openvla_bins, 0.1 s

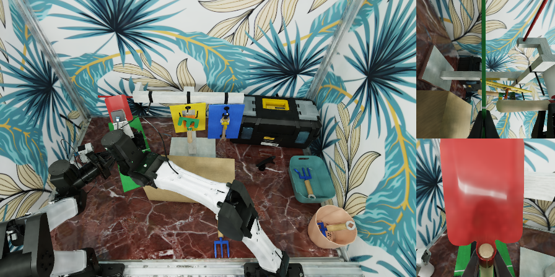R -273 -32 739, -35 -59 73, 94 -24 25, 17. L -331 49 813, 63 -58 52, 3 -64 -77, 4. Camera 896, 2 -62 -78

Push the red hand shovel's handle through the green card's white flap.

128 129 129 129 127 129 0 128 128 128 128 128 128 0
